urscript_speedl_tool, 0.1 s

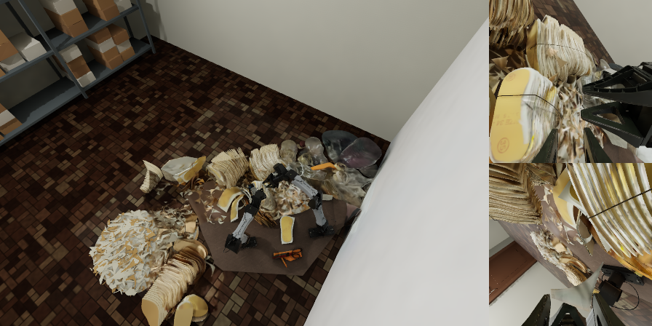R 159 1676 916, -74 66 -6, 61 64 -46, 42. L 121 1665 864, 25 42 87, 76 -64 9, 26. Camera 1973, 0 83 55, 100 0 0

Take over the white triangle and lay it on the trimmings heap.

speedl(in_tool([-0.001, 0.002, 0.005, -0.02, -0.02, 0.05]), a=5) # right
rq_move(153) # right
speedl(in_tool([0.000, 0.000, 0.000, 0.00, 0.00, 0.00]), a=5) # left
rq_move(182) # left
